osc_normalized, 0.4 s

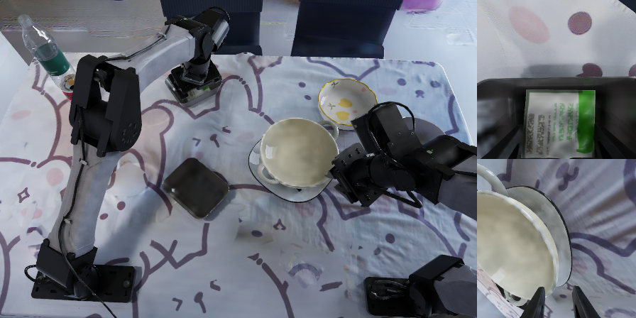R 210 -171 107, 29 31 -90, -68 -60 -43, 30. L 502 160 30, 28 20 -94, 57 -82 -1, 71. Camera -77 -1 737, 46 4 -89, 5 -100 -2

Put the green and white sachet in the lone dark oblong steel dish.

[-0.001, -0.002, -0.003, 0.000, 0.000, 0.000, 0.35, -0.004, 0.004, 0.008, 0.004, 0.015, 0.005, -0.41]
